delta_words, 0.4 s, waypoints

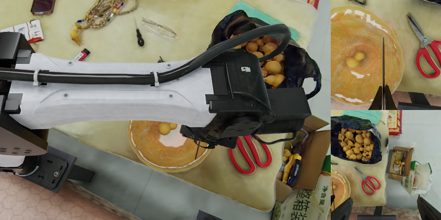R 318 263 121, 18 88 45, 93 1 -38, 92. L 81 454 138, 2 98 19, 96 4 -28, 3. Camera 576, 0 93 37, 100 0 0

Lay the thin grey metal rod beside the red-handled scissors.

R right 0 L right 38 down 20 near 34 tipaway 1 ccw 6 tipright 2 close 3
